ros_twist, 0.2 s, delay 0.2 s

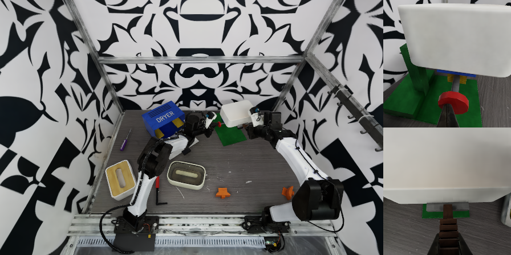R 417 -257 215, 70 21 -68, 30 -95 1, 20. L 494 -99 153, 47 -86 -18, -88 -48 -1, 0. Camera -115 53 894, 62 -1 -78, 0 -100 0

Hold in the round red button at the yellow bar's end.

right_twist: {linear: {x: 0.002, y: -0.001, z: 0.001}, angular: {x: 0.00, y: 0.00, z: 0.00}}
right_gripper: {position: 0.000}
left_twist: {linear: {x: -0.002, y: 0.000, z: 0.001}, angular: {x: 0.00, y: 0.00, z: 0.00}}
left_gripper: {position: 0.000}
